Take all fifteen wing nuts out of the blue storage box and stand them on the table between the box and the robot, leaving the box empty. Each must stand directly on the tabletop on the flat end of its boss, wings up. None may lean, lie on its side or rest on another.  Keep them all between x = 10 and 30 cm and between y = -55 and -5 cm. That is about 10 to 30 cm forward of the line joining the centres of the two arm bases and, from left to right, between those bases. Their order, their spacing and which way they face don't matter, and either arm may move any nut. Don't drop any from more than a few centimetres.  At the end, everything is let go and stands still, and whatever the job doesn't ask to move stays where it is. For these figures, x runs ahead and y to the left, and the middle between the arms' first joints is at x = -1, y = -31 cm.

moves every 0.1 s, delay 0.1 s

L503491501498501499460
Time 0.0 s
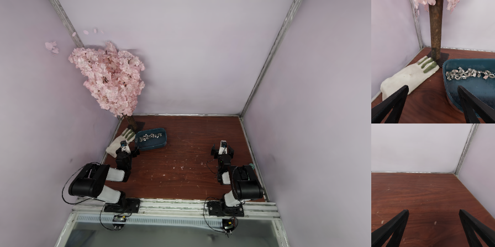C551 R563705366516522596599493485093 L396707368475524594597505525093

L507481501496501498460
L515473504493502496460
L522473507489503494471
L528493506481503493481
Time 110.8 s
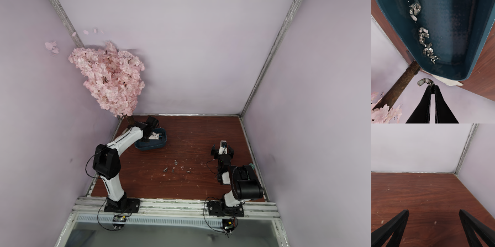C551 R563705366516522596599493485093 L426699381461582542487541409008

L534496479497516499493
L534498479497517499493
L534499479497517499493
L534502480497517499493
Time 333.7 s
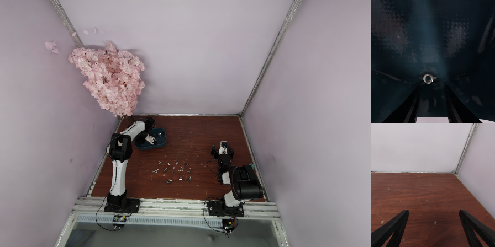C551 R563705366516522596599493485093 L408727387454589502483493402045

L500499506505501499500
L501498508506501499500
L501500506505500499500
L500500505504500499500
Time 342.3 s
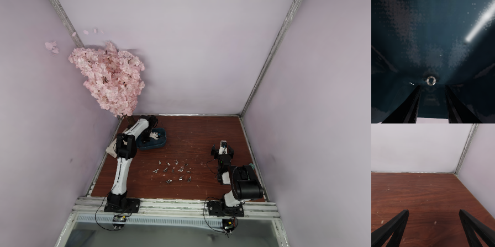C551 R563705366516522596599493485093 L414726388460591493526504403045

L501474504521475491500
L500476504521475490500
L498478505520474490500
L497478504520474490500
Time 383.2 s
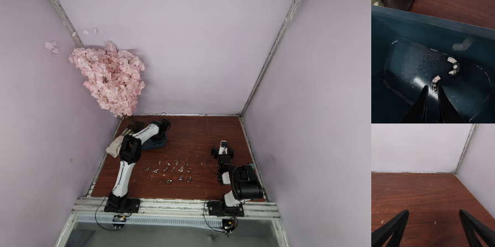C551 R563705366516522596599493485093 L435727392461590520583525550019

L498490505
L498490505
L498490505
L498490505
L498490505
L499490505
L500491504
L501491504
L501491503
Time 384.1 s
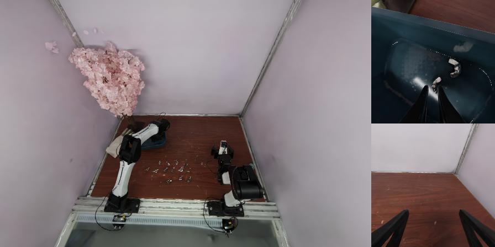C551 R563705366516522596599493485093 L435727392461590520583525551019

L501491503
L501491503
L501491503
L501491503
L501491503
L501491503
L501491503
L501491503
L501491503
L502488503503501499500
L502487504503501499500
L502490503
L501495502
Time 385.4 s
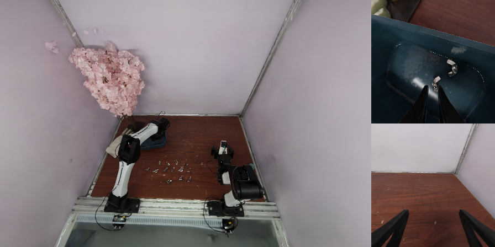C551 R563705366516522596599493485093 L435724393462590522583523551019

L501501501
L500504500499500501500
L500504500
L499504499
L500504500
L500504500
L500504500
L500504500
L500504500
L500504500
L500504500
L500504500
L501503500
L500503500
L500504500
L500505499
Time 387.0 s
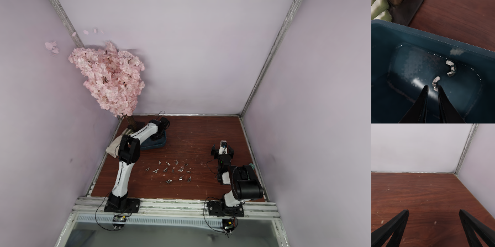C551 R563705366516522596599493485093 L435724393462590523583522551019

L500505499
L500505499
L500505499
L500505499
L500505499
L500504498
L500503498
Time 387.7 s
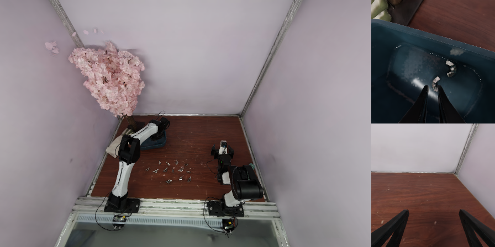C551 R563705366516522596599493485093 L435725393462590522583523551019

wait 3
L500503499
L500505500
L499507500
L499509500
L499510500
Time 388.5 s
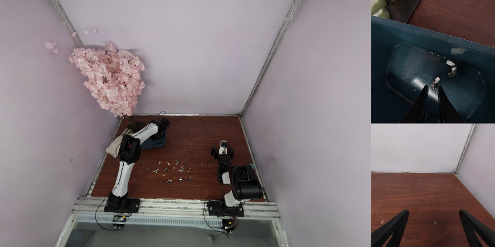C551 R563705366516522596599493485093 L435726393461590522583524550019

L498511500
L498512499
L498513499
L497510498
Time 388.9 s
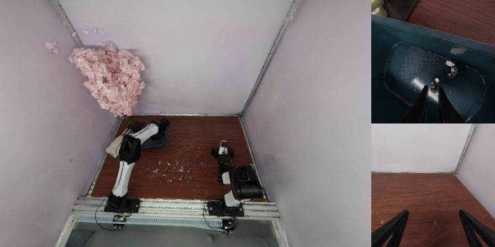C551 R563705366516522596599493485093 L435727393462590522583523550019

L497508498
L497507498
L498505499
L497505498
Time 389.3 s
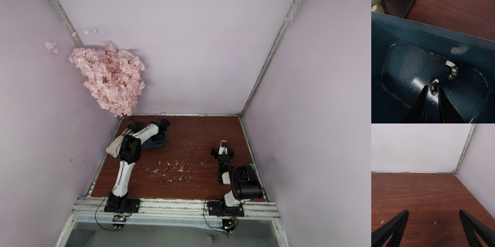C551 R563705366516522596599493485093 L435728393462590522583523550019

L497505498
L497505498
L497505498
L497505498
L498504499
L499502500
hold
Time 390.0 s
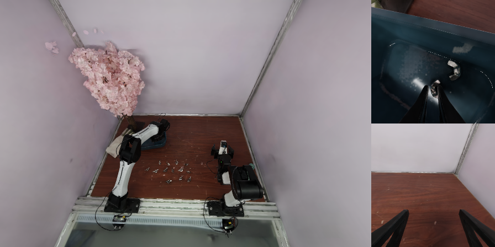C551 R563705366516522596599493485093 L435729393461590522583524550019

hold
hold
L500501500500500500481
L500501500500500500481
L500501499500500500493
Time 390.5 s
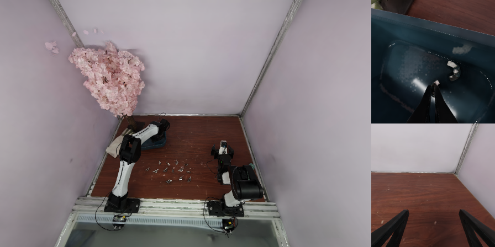C551 R563705366516522596599493485093 L435729393461590522583524550008

L500501499500500500494
L500501499500500500494
hold
hold
hold
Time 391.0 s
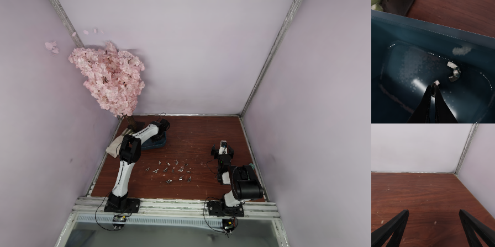C551 R563705366516522596599493485093 L434729393461589522583524551007

L500501498
L501501498
L501501498
L501501498
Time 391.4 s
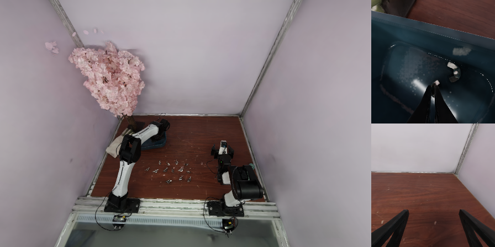C551 R563705366516522596599493485093 L434729393460589523583524551007

L501501498
L501495498
L501489498
L501482498
L502474499
L502464500
L503457502
L503452501
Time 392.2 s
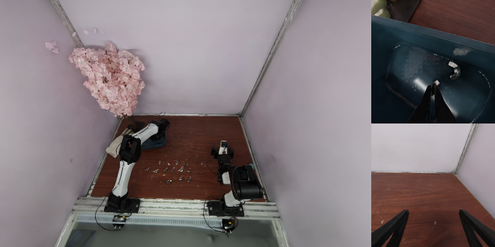C551 R563705366516522596599493485093 L434724394460589522583525550007

L502450498
L502448494500500496494
L503449489499500495494
L505454479498502490494
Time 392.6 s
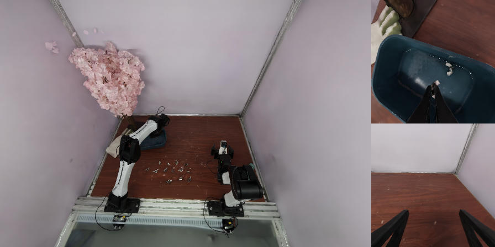C551 R563705366516522596599493485093 L435714394461589521583524550007

L508456471498503486494
L510459465498504482494
L513463464499505479494
L515471465499505478494
